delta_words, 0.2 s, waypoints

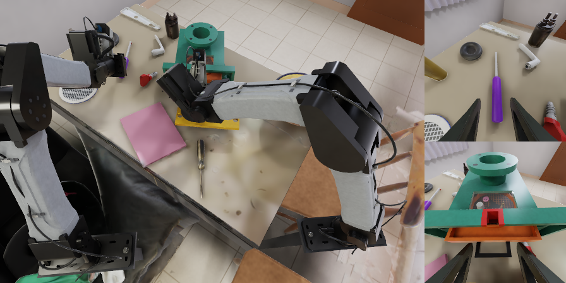R -19 509 455, 4 52 85, 100 0 -5, 72. L -301 546 586, 1 56 83, 100 -1 -1, 49. Camera 605, 4 89 46, 100 -4 0

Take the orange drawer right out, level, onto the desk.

R left 3 down 1 ccw 1 L up 3 away 3 tipaway 0 open 1
